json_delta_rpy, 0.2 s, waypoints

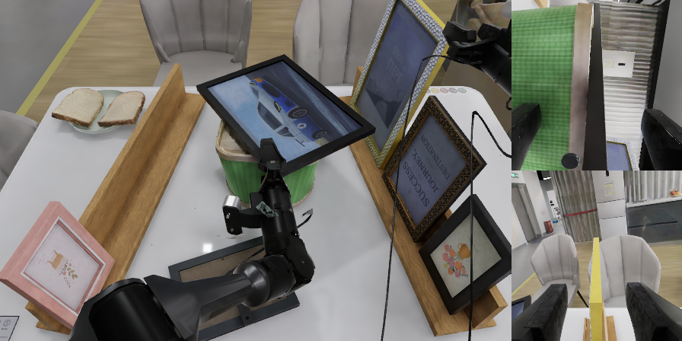R 605 -352 377, 99 16 -4, 15 -98 -15, 48. L 482 -12 183, 99 12 0, 0 1 100, 82. Camera 3 6 706, 67 1 -75, 0 -100 -1

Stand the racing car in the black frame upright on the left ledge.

{"right": {"position": {"x": 0.0, "y": 0.0, "z": -0.3}}, "left": {"position": {"x": 0.5, "y": -5.1, "z": 5.6}, "rotation": {"roll": 0.2, "pitch": -0.3, "yaw": -1.1}, "grip": 1.00}}
